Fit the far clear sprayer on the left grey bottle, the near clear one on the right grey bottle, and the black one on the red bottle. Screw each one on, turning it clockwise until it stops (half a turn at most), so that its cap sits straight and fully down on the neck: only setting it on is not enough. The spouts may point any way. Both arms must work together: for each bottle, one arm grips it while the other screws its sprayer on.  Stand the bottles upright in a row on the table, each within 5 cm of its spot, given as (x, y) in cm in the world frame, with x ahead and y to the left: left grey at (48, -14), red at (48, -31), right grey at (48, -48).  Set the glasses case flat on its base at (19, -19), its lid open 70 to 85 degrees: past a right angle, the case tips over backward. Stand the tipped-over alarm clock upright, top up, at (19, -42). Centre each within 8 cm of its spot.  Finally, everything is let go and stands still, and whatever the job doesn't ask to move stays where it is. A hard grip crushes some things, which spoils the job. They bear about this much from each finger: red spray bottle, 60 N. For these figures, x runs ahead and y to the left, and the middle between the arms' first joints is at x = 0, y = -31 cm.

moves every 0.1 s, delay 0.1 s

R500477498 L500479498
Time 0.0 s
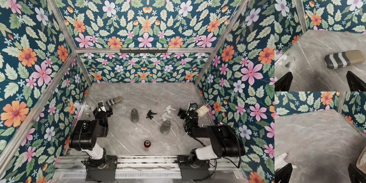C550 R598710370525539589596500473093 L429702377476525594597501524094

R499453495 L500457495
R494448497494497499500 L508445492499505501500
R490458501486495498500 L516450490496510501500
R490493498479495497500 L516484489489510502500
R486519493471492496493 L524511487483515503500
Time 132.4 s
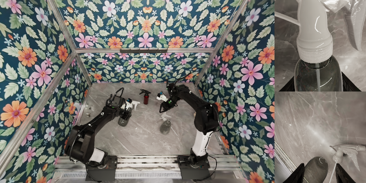C550 R546699360454588487568544558051 L481702360542584536576489436064

R476480510516486526500 L529466517526517478490
R477480509516486526500 L530466516525518478490
R477479510517487526500 L531465515525519477490
R478478510518487526500 L531465515525519477490
R478477509519487526500 L532468514525520477490
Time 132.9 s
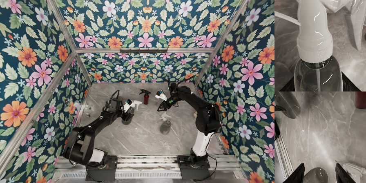C550 R540696362435575491547549573051 L487700361565565540562486423064

R479476509519486526500 L531472512523520477490
R479476509520486526500 L530473511523520477490
R480476509520487525500 L528472510522521477490
R480478507519487525500 L527472509521521477490
R481478507519487525500 L526475508519522477490
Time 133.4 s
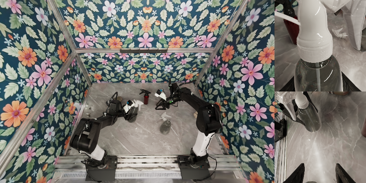C550 R534692365420559493524543587051 L495701363585542533542485410064

R482479507520487525500 L525478506518523477490
R482481507519487524496 L524482505517523477490
R483483507519487524500 L522483507516523478490
R483485507518487524500 L516490504513517484490
R483488506518487524500 L509496500510511489490
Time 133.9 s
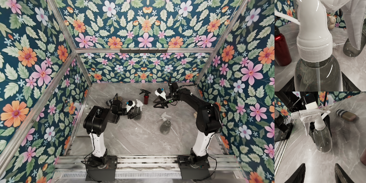C550 R529685367409540493504527596048 L503702366598516514516488402064

R482488506518487524500 L504502498506506494490
R481487505518487524500 L503508499504504496490
R484491502513490519500 L502507500502502498490
R483495499509492514500 L502506501
R484498498505494510500 L501505501
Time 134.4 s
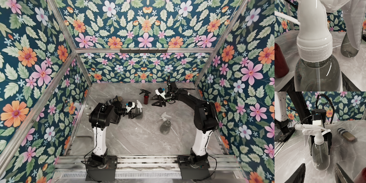C550 R524682370403522488490507599048 L504702365599508507508497400064

R485498498503495508500 L501505502497500500490
R486499498502496506500 L501504502497500500490
R487499498501496506500 L501504501497500500490
R487499498501497505500 L501503502497500500490
R487499498501497505500 L501503502497500500490
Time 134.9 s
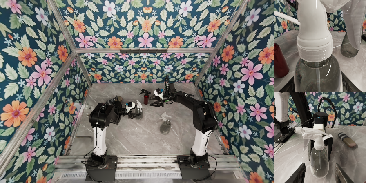C550 R520682369403518487487502599048 L504702365599508507507497400064

R490499498501497505500 L501503502497500500490
R493497498501497504500 L501503502497500500490
R496497499501497504500 L501503502497500500490
R496498498501497504500 L501503501497500500490
R496498498501497504500 L501503501
